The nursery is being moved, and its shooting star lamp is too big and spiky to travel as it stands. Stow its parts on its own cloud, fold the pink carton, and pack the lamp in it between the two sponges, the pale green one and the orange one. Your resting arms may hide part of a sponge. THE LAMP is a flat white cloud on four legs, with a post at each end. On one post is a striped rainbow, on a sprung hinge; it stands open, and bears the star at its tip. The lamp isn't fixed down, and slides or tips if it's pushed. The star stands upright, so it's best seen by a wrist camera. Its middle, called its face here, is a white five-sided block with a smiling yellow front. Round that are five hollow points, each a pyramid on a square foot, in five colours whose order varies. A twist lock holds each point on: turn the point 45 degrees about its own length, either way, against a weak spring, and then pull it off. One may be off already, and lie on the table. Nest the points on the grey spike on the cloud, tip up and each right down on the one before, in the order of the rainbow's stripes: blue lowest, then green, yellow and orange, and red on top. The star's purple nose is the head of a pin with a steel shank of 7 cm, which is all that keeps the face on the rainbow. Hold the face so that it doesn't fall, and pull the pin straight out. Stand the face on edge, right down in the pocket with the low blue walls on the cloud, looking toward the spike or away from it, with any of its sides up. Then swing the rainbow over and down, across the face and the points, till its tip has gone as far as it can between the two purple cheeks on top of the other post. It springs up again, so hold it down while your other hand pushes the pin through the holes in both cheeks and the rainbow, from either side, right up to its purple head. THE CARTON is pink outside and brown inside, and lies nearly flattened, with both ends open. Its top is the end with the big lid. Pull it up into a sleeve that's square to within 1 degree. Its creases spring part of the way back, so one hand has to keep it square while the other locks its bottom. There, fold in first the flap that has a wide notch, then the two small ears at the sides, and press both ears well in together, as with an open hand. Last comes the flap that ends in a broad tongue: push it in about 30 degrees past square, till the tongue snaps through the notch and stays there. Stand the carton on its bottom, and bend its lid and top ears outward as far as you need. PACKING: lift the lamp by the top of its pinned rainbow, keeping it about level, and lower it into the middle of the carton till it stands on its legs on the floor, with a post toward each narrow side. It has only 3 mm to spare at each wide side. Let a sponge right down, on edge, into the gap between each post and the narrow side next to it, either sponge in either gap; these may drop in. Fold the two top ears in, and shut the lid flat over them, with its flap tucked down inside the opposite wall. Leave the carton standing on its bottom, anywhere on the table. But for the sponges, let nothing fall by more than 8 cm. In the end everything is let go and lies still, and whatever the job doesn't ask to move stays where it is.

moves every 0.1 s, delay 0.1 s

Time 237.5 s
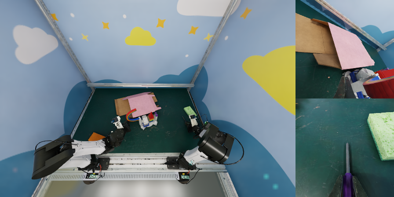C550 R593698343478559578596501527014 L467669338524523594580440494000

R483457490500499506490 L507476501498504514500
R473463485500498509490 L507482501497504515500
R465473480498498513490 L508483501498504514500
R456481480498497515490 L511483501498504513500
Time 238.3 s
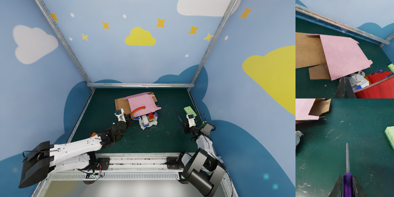C550 R574682334469556577595513529014 L471655340522530593591460491000

R462489489498499511490 L517487502500504508500
R455489487498499510490 L521486503500504509500
R470491491499501507490 L517489502500503507500
R473493492498503507490 L519490502500503508500
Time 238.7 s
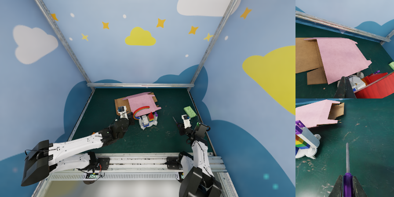C550 R561678331461552576592518535014 L476651342523532592593466489000

R472494492497504507490 L521491503499504509500
R469495492497503506490 L523490504500504509500
R468492492498504506490 L528491506500504510500
R469492494498506506490 L531493507499505511500
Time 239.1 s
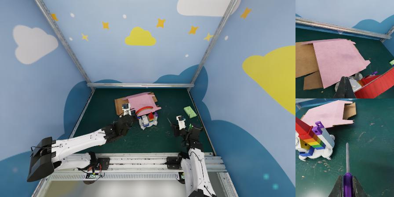C550 R548676328456551574590524537014 L483648344522534591596475486000

R480496497497507504490 L525497505499504509500
R482494499498508504490 L526500505499504510500
R482492501499510504490 L529503505499505512500
R472488499501507504490 L537506508499505513500
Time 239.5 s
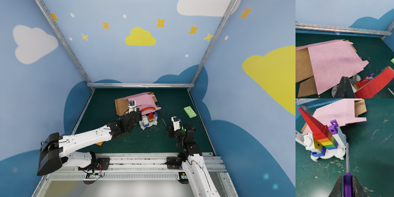C550 R538677325453553571588529537014 L489646347522536591597482483000

R471486500503508505490 L537510508499506514500
R487485507504511504490 L525510503499504511500
R500483513506512504490 L522513502499504511500
R509484516506512503490 L521514502499504510500
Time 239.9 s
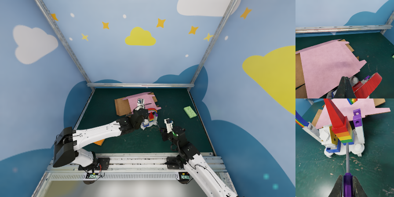C550 R529677321452555568587532536014 L498647350523538590597491479000

R507483514507508503490 L523515503499504510500
R504483512507505503490 L518519502499503508500
R502483511508504502490 L513519500499502507500
R502483510508503502490 L510519499499502505500
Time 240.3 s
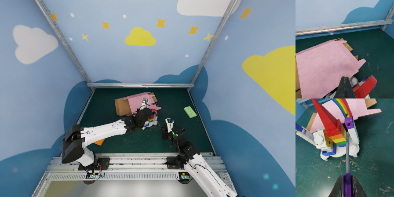C550 R530677322455555570589533532014 L504650352523540589597498476000

R501483510508503502490 L508518498499501505500
R501484509507503502490 L506519498499501504500
R500484509507502502490 L504520497498501504500
R501484509507502502490 L503522497498501504500
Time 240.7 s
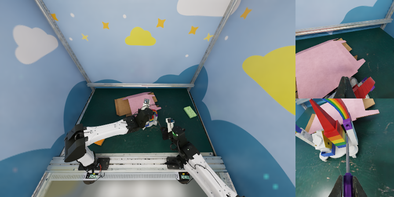C550 R531677323456555571589532531014 L505651352523539589597498476000

R500484509507502502490 L502525497498501504500
R500483508507502502490 L502525497498501504500
R500483508507501502490 L502525496498501504500
R500483509507502502490 L501526496497501505500
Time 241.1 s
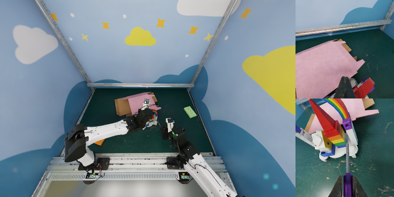C550 R531677323456555571589532531015 L505651352524538590597497476000

R500483508507502502490 L501526496497501506500
R499483508507501502490 L501526496496501506500
R500483509507502502490 L501526496496501506500
R500483509507502502490 L501526495496500506500
R500483509507502502490 L501526496496500506500
R500483509508502503490 L501526496496501506500
R500483509508502503490 L501526496496501506500
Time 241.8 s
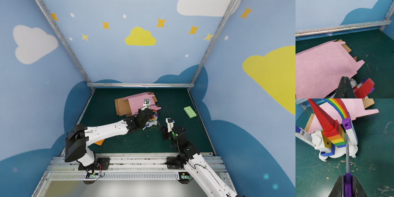C550 R531677323456555571590532531015 L505651352524537590597497475000

R500484508507501502490 L501526496496501506500
R500486506506501502490 L501526496496501506500
R500487506506501502490 L501526496496501506500
R500487506506501502490 L501525495496501506500
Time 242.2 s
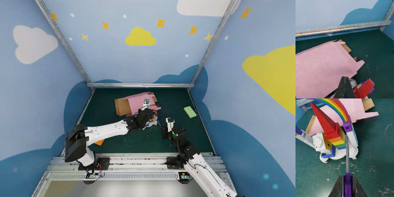C550 R530677323456554572589532531015 L505651353523537590597497476000

R500487506506501502490 L500525495496501506500
R500487505505501502490 L499525495495501506500
R500487505505501502490 L499525495495502506500
R500488505505501501490 L500525495495502506500
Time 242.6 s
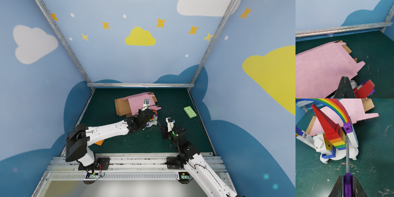C550 R530676323455553572589533531015 L505651353522536591597497477000

R500489505505501501490 L500525495495502506500
R500489505505501501490 L500525495495502506500
R500489504504501501490 L500525495494502506500
R500490504504501501490 L500525495494502506500
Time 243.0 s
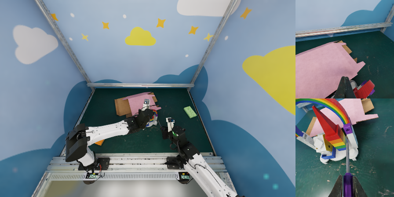C550 R530676324456552573589532531015 L505651353522535591597497477000

R500490504504501501490 L500525495494502506500
R500490504504501501490 L500525495494502506500
R500490504504500501490 L500525495494502506500
R500490504504500501490 L500525495494502507500
R498490507504500502490 L500525495494502507500
R497490510504501502490 L500525495494502506500
R497491512504501502490 L500525495494502506500
R497491512505500502490 L500525495494502507500
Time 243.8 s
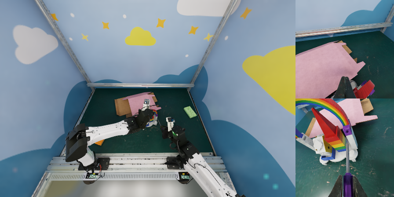C550 R530676325456553573590532531015 L505651353522535591597497477000

R497489513506501503490 L500525495494502507500
R496488514506500503490 L500525495494502506500
R496490511505500503490 L500525495494502506500
R497491507504500502490 L500525495494502506500
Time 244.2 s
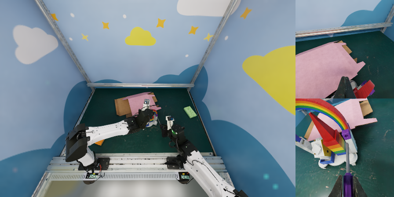C550 R530676328457551575590532530015 L505651353522535591597497477000

R497490505504500502490 L500525495494502506500
R498491503504499502490 L500525495494502506500
R498491503504499502490 L500525495494502507500
R497492502503499502490 L500525495494502507500
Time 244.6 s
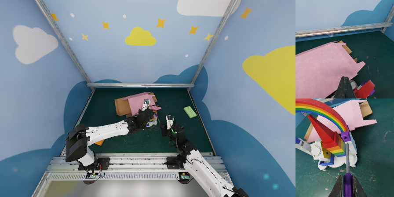C550 R530675328457550575590532530015 L505651353522535591597497477000

R498492503503499502490 L499525495494502507500
R498493502503499501490 L500525495494502506500
R498493502503499501490 L500525495494502506500
R498493502503500501490 L500525495494502506500
R498493502503500502490 L499525495494502507500
R498493502503499502490 L500525495494502507500
R499493503503500502490 L500525495494502506500
R498493502503499501490 L500525495494502506500
R498494502 L499525495494502506500
R498494502 L500525495494502507500
R498494502 L500525495494502507500
R498494502 L500525495494502506500
R498494502 L500525495494502506500
R498494502 L500525495494502507500
R499494502 L500525495494502506500
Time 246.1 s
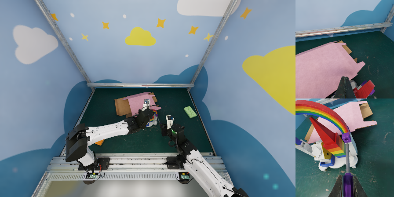C550 R530675329457549576589533530015 L505651353522535591597497477000

R499496501 L500525495494502507500
R499497500 L500525495494503507500
R500497500 L500525495494502506500
R500497500 L500525495494502506500
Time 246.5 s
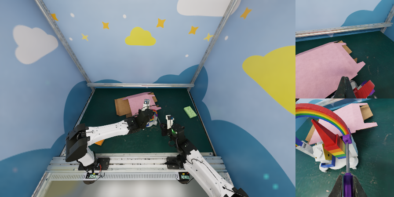C550 R529674329456548576589533531015 L505651353522535591597497478000

R500498500 L500525495494502506500
R500498500 L500525495494502506500
R500498500 L500525495494502506500
R500497500 L500525495494503507500
R500497500 L500525495494502507500
L500525495494502506500
L500525495494502506500
L500525495494502506500
L500525495494503506500
R500499501 L500525495494503507500
R499498502 L500525495494502506500
R498498504 L500525495494502506500
R497496507 L500525495494502506500
R496496510 L499525495494502506500
R496494510 L500525495494502507500
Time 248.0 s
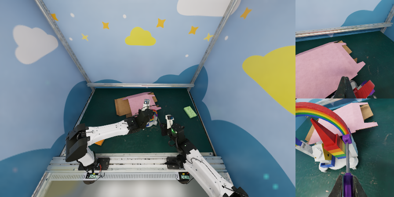C550 R529676330456550575590533530015 L505651353522535591597497478000

R495490511503500502490 L500525495494502506500
R494487512504500502490 L500525495494502506500
R494486514504500502490 L500525495494503507500
R500500500500500500490 L500525494494503507500
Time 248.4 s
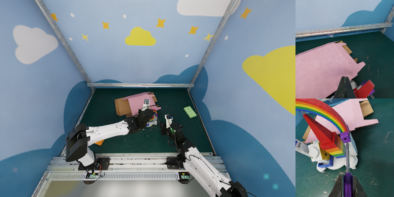C550 R529678331457552574590533530015 L505651353522535591598497478000

R500500500 L500525494494503507500
L500525494494503507500
R500502500 L500525494494503507500
R500503500 L500525494494503507500
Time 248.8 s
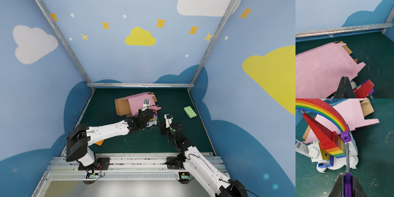C550 R529677331456551574590533530015 L505651353522535591598497478000

R500503500 L500525494494503507500
R503502496501499501490 L500525494494503507500
R506500492504497503490 L500525494494503507500
R507497489506497504490 L500525494494503507500
R505495488508497505490 L500525494494503507500
R499498492504496503490 L500525494494503507500
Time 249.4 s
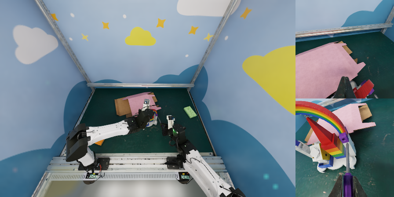C550 R531675329454543578588534533015 L505651353522535591598497478000

R498504497499497500490 L500525494494503507500
R497506502496498498490 L500525494494503507500
R496504504496499498490 L500525494494503507500
R496497506498500498490 L500525494494503507500
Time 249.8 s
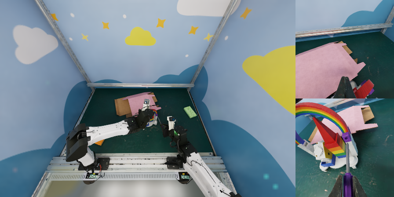C550 R531677328453545576587535534015 L505651353522535591598497478000

R496490508499500499490 L500525494494503507500
R497487508 L500525494494503507500
R497489506 L500525494494503507500
R498492503 L500525494494503507500
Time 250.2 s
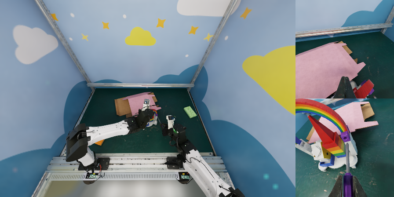C550 R531676330453547575588535533015 L505651353522535591598497478000

R498493503 L500525494494503507500
R498493503 L500525494494503507500
R498493503 L500525494494503507500
R498493503 L500525494494503507500
R498493503 L500525494494503507500
R498494502 L500525494494503507500
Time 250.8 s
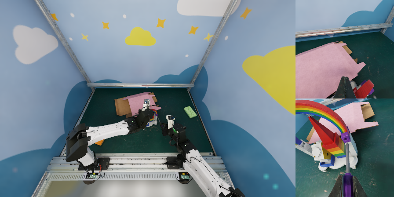C550 R530676330453546575588535534015 L505651353522535591598497478000

R499496501 L500525494494503507500
L500525494494503507500
L500525494494503507500
L500525494494503507500
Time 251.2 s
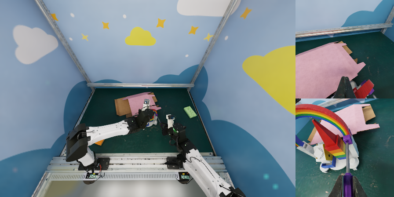C550 R530675330453546575587534534015 L505651353522535591598497478000

R501499502 L500525494494503507500
R500499503 L500525494494503507500
R500500503499500499490 L500525494494503507500
R500500504 L500525494494503507500
R499499504499500499490 L500525494494503507500
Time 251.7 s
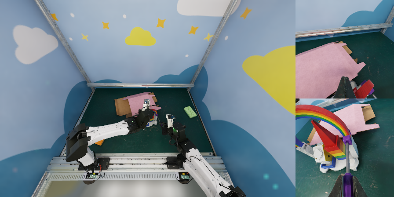C550 R530675331453547575588534534015 L505651353522535591598497478000

R499498504 L500525494494503507500
R499498505499500499490 L500525494494503507500
R499499504 L500525494494503507500
R499499504 L500525494494503507500
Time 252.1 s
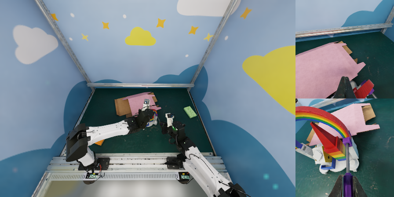C550 R529674333453549574588534533015 L505651353522535591598497478000

R500499504499500499490 L500525494494503507500
R500498503 L500525494494503507500
R500499502 L500525494494503507500
L500525494494503507500
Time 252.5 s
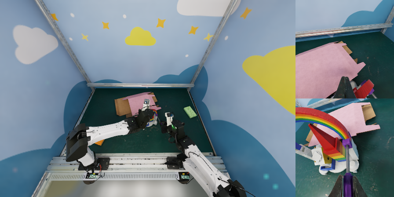C550 R529674334454550573588534533015 L505651353522535591598497478000

L500525494494503507500
L500525494494503507500
L500525494494503507500
L500525494494503507500
L500525494494503507500
R499500502501500500490 L500525494494503507500
R498499505503500501490 L500525494494503507500
R497499506503500501490 L500525494494503507500
R497497508504500501490 L500525494494503507500
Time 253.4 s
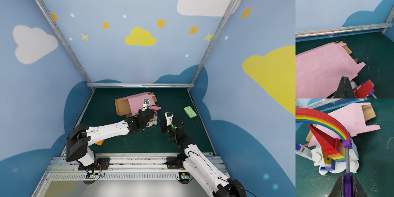C550 R529674334454549573588534533015 L505651353522535591598497478000

R496495508505500501490 L500525494494503507500
R497496507504500501490 L500525494494503507500
R496496508503500501490 L500525494494503507500
R496496509503500501490 L500525494494503507500
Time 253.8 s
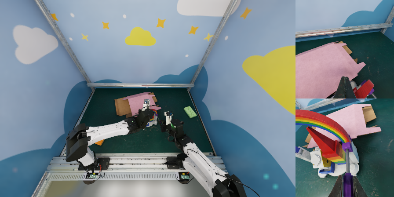C550 R528675336453549574588533534015 L505651353522535591598497478000

R496495509503500501490 L500525494494503507500
R496495509 L500525494494503507500
R496495509 L500525494494503507500
R496495508 L500525494494503507500
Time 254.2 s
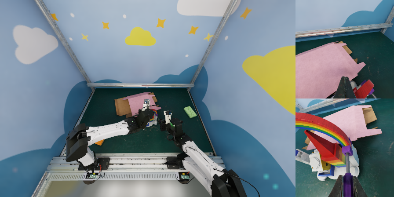C550 R527675339453548574588533534015 L505651353522535591598497478000

R496495509 L500525494494503507500
R496496509 L500525494494503507500
R496495509 L500525494494503507500
R496496509 L500525494494503507500
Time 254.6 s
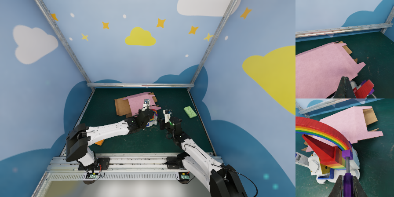C550 R526675340453548574588533534015 L505651353522535591598497478000

R496496509 L500525494494503507500
R496496508 L500525494494503507500
R496497509501501500490 L500525494494503507500
R496497509 L500525494494503507500
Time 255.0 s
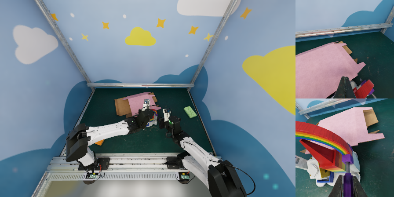C550 R525675342453548574588533534015 L505651353522535591598497478000

R496498509 L500525494494503507500
R496499508 L500525494494503507500
R496499508500500501490 L500525494494503507500
R496499507 L500525494494503507500
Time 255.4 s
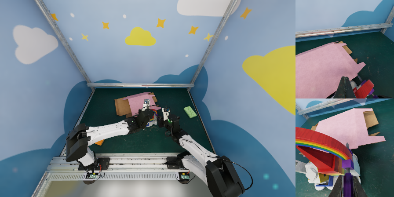C550 R524674345454548575588532534015 L505651353522535591598497478000

R496500508 L500525494494503507500
R496500508 L500525494494503507500
R497500507 L500525494494503507500
R500500500500500500490 L500525493493503507500
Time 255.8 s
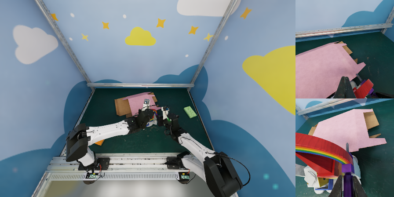C550 R524674347454549574588532534015 L505651353521534591598497479000

R500500500 L500525493493504507500
L500525493493504507500
L500526493493504507500
R500500500500500500522 L500526493493504507500
R500500500500500500522 L500526493493504507500
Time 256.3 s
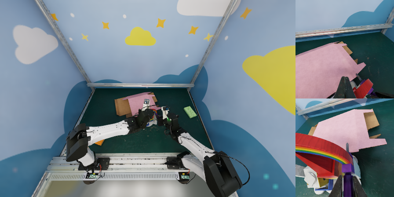C550 R524674347454549574589532534027 L505651353521534591598497478000

R500500500500500500517 L500525493493503507500
L500526493493503507500
L500525493493503507500
L500525493493504507500
L500525493493504507500
L500525493493504507500
R504496493 L500517493493503507500
R508492487 L500509493493503507500
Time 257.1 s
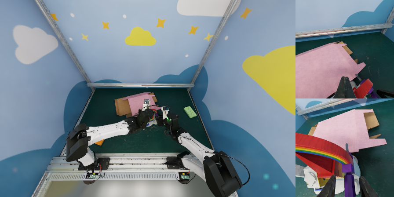C550 R524674347454549574589532534036 L505651353521534591598497478000

R513488480500499500500 L500495493493504507500
R516491476499497499500 L500481493494504506500
R517500477497493497492 L498466493495507504540
R515507478495488495492 L496452494498509501540
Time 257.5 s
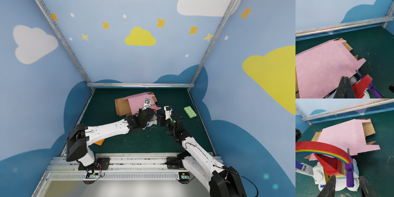C550 R529665343454542578588530536032 L506651352522543587597503474015

R508513482494488495487 L496452496500507498534
R503510485496486495492 L493439495502512496511
R500503488499484496500 L489428496502516494506
R499499491500487498500 L490433497503514493500
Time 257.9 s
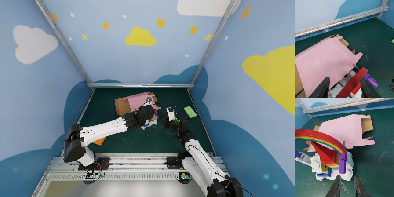C550 R533666340449547573586526544020 L504645349531550581592506461050

R500498492500486498500 L491433495504517493500
R499500491500484497500 L493438492503521494500
R504499493501480496500 L491449491502525495500
R506497493502475494500 L489453490502527495500
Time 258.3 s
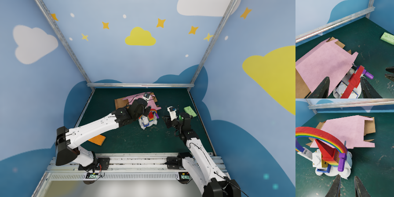C550 R536665341445547569583521552020 L502638349543553573584505447050

R505497491502472494500 L490465487503528494500
R502498488503470495500 L493478484503530494500
R498500484502471496500 L494497483502530495500
R497501482501473497500 L497506485503530494500
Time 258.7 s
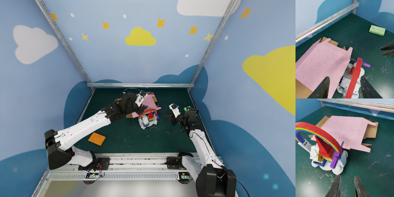C550 R541662344436549559571510570020 L496640346558558557569502427050

R495502482499479500500 L501495489506523492500
R495502482498482501500 L504487491508520490500
R495503482497485502500 L506479494510518489500
R496502484496487503500 L504480496511516489500
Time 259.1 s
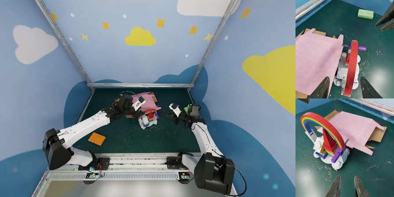C550 R542661343429551549558502582020 L494653342568563539552497414050

R496502485496489504500 L503480498510513490500
R495502485495491504500 L504478499510511490500
R494502486494492505500 L505473501510509490500
R497500487495490504500 L505471503510506490500
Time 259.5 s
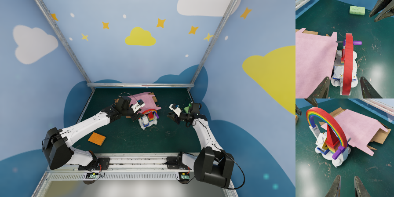C550 R542661343428552545552499585020 L493656341572562532544496410050

R499499488495488504500 L505470504510504491500
R500499487495488504500 L505470504509503491500
R498499485495487504500 L504470505509502492500
R498499483495486504500 L503470505509501492500
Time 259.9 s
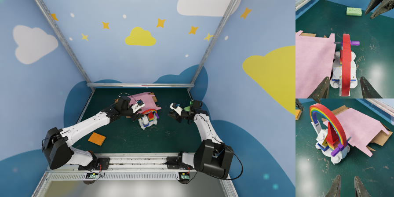C550 R545660344426555538541494591020 L493656340574560531541496409050

R498498483495485504500 L503471505509501492500
R496498482494489505500 L503471506509500492500
R493499481493493507500 L503470506508500493500
R491499481492497507500 L503469506508500492500
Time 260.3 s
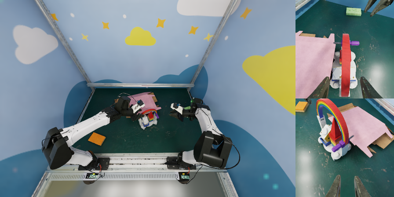C550 R546659344424557531532490594020 L493656340574560531541496409050

R492499484491499508500 L503469506508500492500
R492499486491500508500 L503469506508500493500
R493499486491500508500 L503469506508500493500
R493499487491500508500 L503469506508500492500
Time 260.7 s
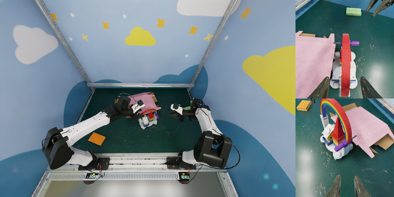C550 R546659344424557531531490595020 L493656340574560531541496409050

R493499487491500508500 L503469506508500493500
R493499487491500508500 L503469506508500493500
R493499487491500508500 L503469506508500492500
R493499487491501508500 L503469506509500492500
